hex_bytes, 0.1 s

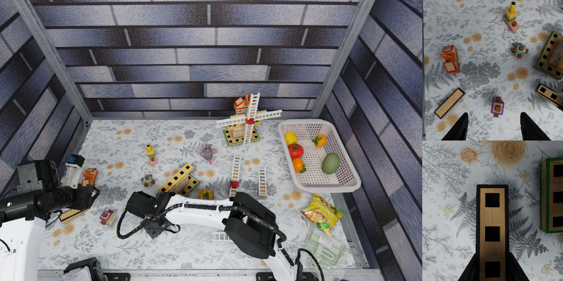R -186 824 299, -23 95 21, 71 2 70, 31. L -385 661 341, 9 80 59, 99 0 -16, 58. Camera 874, 0 77 64, 100 0 0

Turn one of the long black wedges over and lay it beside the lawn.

7FD805803800800800FFF800800800800800800623
